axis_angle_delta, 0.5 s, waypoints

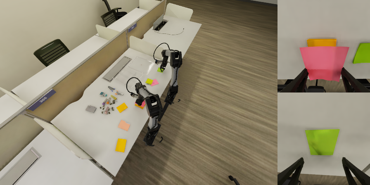R 247 -539 40, 0 -1 -100, 15 -99 1, 93. L 236 36 56, 1 -2 -100, 4 -100 2, 74. Camera -5 473 1016, 28 -46 -84, -85 -52 0

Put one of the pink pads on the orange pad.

right position: 0.2 0.3 -2.5; rotation: 0.17 0.16 0.97 1.2
left position: 0.2 0.5 -3.0; rotation: 0.89 0.44 -0.10 1.5; gripper: 6.2
